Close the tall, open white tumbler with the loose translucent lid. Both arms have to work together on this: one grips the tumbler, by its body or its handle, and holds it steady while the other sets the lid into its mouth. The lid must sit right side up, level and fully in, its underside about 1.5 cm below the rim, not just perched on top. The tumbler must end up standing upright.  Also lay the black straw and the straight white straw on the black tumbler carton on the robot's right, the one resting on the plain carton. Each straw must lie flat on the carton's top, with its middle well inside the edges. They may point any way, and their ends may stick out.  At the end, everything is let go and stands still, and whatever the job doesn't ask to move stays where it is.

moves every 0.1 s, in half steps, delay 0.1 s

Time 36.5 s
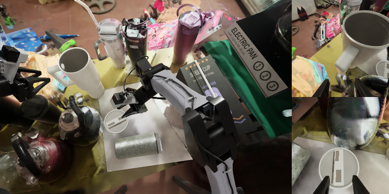C568 R472652294426555462455501589039 L414613314550560562578499438043

R478524483502502500500 L512520518495516503500
R472536482 L519530523495520503500
R464530487510502503500 L524536516492520501500
R464520499515502506500 L531532509492518499500
R471514506515502506500 L533522507494516499500
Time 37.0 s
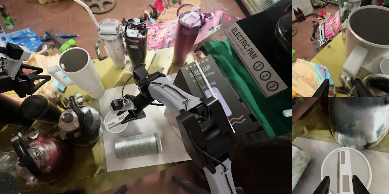C568 R470659289427555460455506589039 L413616319553562558574500433043

R478508511515502506500 L530516504496512499500
R482506514513502506500 L526514504496508499500
R484510510512502504500 L523514505496506499500
R487508508512500504500 L521514505
R487512506510500503500 L523516507
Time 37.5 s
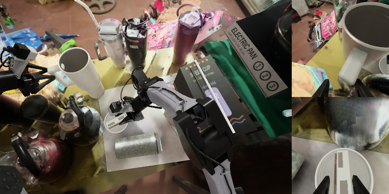C568 R468662289426555462457503590039 L415618320555563555571500429043

R489516506510500503500 L523518509
R491516505508500501500 L521520509
R492514503508500501500 L517520507
R492512503506500501500 L513520506
R492512503506498501500 L512520504
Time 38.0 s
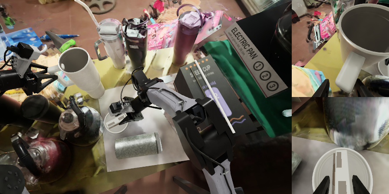C568 R468663289425555463457501590039 L417618320556563554569500428043

R492510503506498501500 L512520504
R492510503506498501500 L512520504
R492510503506500501500 L510520503
R495510503 L506518503
R498510502 L500512502
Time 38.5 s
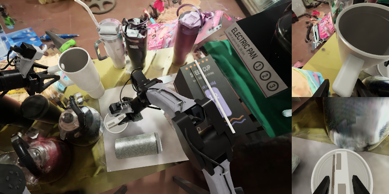C568 R467663289425555464456500590039 L419619320557563553569499427043

R502508502 L496508501
R504508501 L496502501
R504508499
R504508499
R502504500
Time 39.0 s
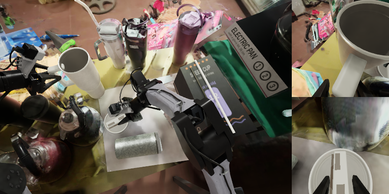C568 R467664290425555464457499590039 L419621321557563553569498428043

hold
hold
hold
hold
R500500500500500500461 L500498500502500500473
R500500502500500500461 L500498500502500500473
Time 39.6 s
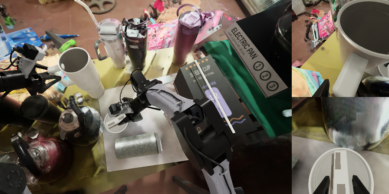C568 R467664290425556464457499590032 L419621321557563553569498428037

R500500502500500500477 L500498500502500500486
R500500502500500500477 L500498498500500500494
R500500502502500500477 L500498498500500500494
L500498498500500500494
R505482507 L500498498500500500504
R513464510
R520436517502512500490
R523410522502522502490
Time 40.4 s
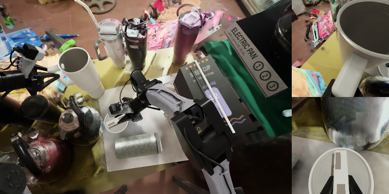C568 R467664290425556464457500590024 L419621321557563553569498428023

R523402522501526504490
R518376531507534509490
R511366536510540512490
R508380531508536511490
R507378535510538512490
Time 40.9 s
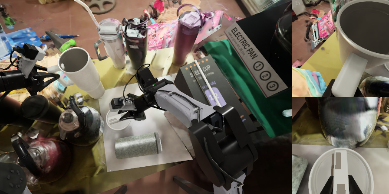C568 R471653291422557475473504596024 L419621321557563553569498428023

R508376540510542512490
R509388534509538509490
R509376538510542512490
R508370540512544512490
R510384532511540510490
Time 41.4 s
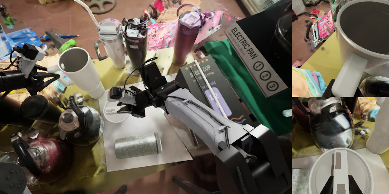C568 R473639295418557494495504600024 L419621321557563553569498428023

R510376532512540512490
R510372532512544512490
R508384527513538510490
R504374527515540510490
R503366525517542510490
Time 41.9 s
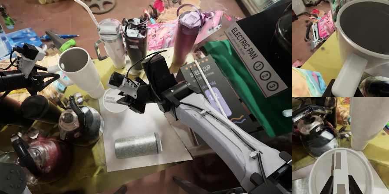C568 R475626299419557514520505598024 L419621321557563553569498428023

R501368524518538513490
R502348529520542515490
R504338531520544515490
R505360523520536513490
R508378515518528513490
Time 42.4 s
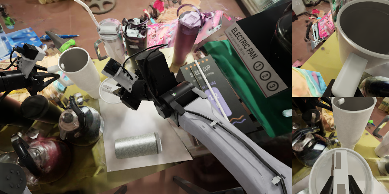C568 R475614303425557532541503591024 L419621321557563553569498428023

R510378516515532510490
R507362523515540510490
R503358523516538512490
R495372538516542512490
R490396553511548510490
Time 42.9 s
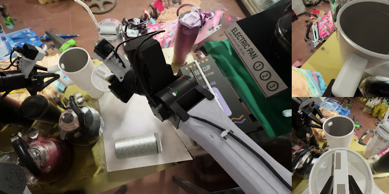C568 R473599306431554547557501582024 L419621321557563553569498428023

R489418551509542507490
R480452558507536505490
R482476558507530505490
R477476559509524505490
R479472549511518508490
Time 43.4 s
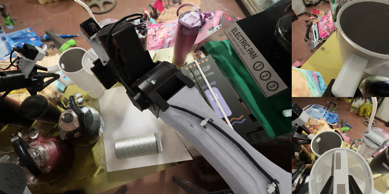C568 R467595316441555559571500570024 L419621321557563553569498428023

R482458540513512510490
R485448532515508510490
R486444526517506510490
R489448523515506510490
R491452521515506510490
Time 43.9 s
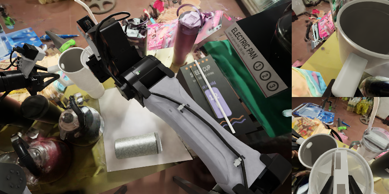C568 R464599322444556561574500567024 L419621321557563553569498428023

R489450521515506510490
R489448523515504510490
R487444522517504510490
R489446521515504510490
R494446515515504510490
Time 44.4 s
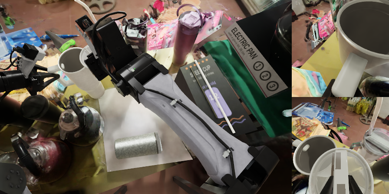C568 R462601324444556561574501567024 L419621321557563553569498428023

R496446512515504510490
R499446508515504510490
R499446508515504508490
R499446508515504508490
R499446508515504510490
R499446508515504510490
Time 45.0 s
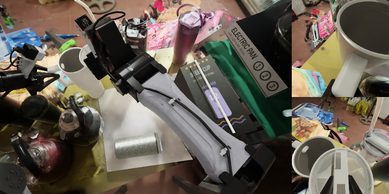C568 R461601325445556562575500566024 L419621321557563553569498428023

R497448506513502510490
R497450504511502510490
R498458502509502507490
R500472500505500505490
R503486496
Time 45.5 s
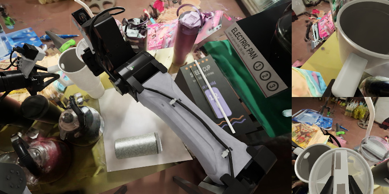C568 R460596327444551565576499565024 L419621321557563553569498428023

R505490497
R505490497
R505490497
R505490497
R503492496
R502496498
hold
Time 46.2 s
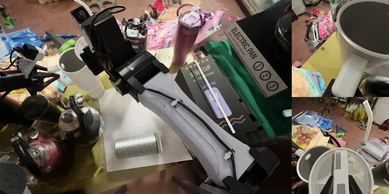C568 R461594326444549566576499565024 L419621321557563553569498428023

R502504500
R502506500
R502506500
R502506500
R502506500
R500506500
R500504500
R500506500
R484500500500498500490
R466496497502496502490
R442498496505492505490
R424518493504490503490
R426544497500490500490
